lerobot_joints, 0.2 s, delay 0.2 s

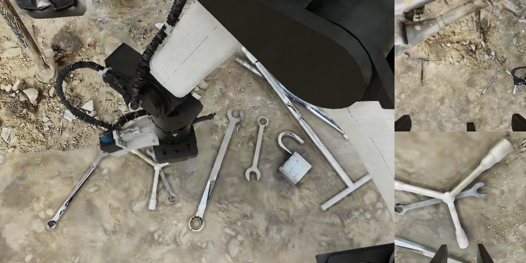R joints 45 136 70 -21 2 -48, 269 -23 61, 5 0 -100, 100 5 5, 28. L joints 12 76 98 -84 6 12, 272 321 509, 47 -1 -88, -3 -100 0, 94. Camera 0 -5 698, 42 -9 -90, -15 -99 3
{"right_j1.pos": 44.9, "right_j2.pos": 136.3, "right_j3.pos": 69.7, "right_j4.pos": -21.2, "right_j5.pos": 2.2, "right_j6.pos": -48.4, "right_grip.pos": 30, "left_j1.pos": 12.4, "left_j2.pos": 76.3, "left_j3.pos": 97.6, "left_j4.pos": -83.8, "left_j5.pos": 6.2, "left_j6.pos": 12.3, "left_grip.pos": 100}

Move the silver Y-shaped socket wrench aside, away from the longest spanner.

{"right_j1.pos": 46.1, "right_j2.pos": 141.7, "right_j3.pos": 74.1, "right_j4.pos": -21.5, "right_j5.pos": -0.2, "right_j6.pos": -59.4, "right_grip.pos": 30, "left_j1.pos": 12.4, "left_j2.pos": 76.3, "left_j3.pos": 97.6, "left_j4.pos": -83.8, "left_j5.pos": 6.2, "left_j6.pos": 12.3, "left_grip.pos": 100}
